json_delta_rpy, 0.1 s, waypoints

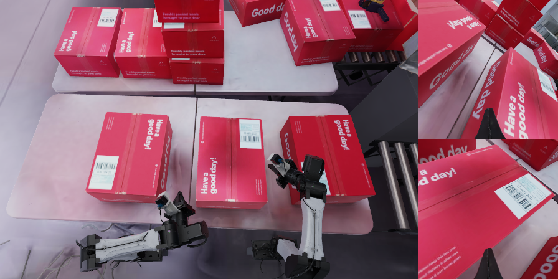R 310 -265 271, 56 57 -60, 77 -63 11, 0. L 200 107 267, 93 5 -37, 25 -82 52, 0. Camera -17 0 1248, 42 -1 -91, -1 -100 1

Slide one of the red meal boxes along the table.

{"right": {"position": {"x": 17.8, "y": -9.4, "z": 12.4}, "rotation": {"roll": 2.5, "pitch": -8.0, "yaw": 5.6}}, "left": {"position": {"x": 18.3, "y": 9.5, "z": -32.4}, "rotation": {"roll": 9.3, "pitch": -5.7, "yaw": 4.7}}}
